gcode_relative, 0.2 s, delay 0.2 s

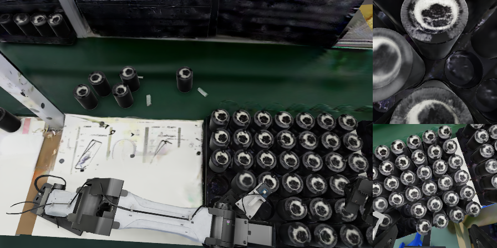R 272 -371 306, 49 0 -87, 1 -100 0, 95. L 201 -178 62, 52 -22 -83, -43 -90 -2, 72. Camera 70 -52 801, 38 16 -91, 38 -92 0

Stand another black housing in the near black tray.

T2 G91 G1 X-2.3 Y6.9 Z28.3 A0.1 B0.2 C0.2 S84.0
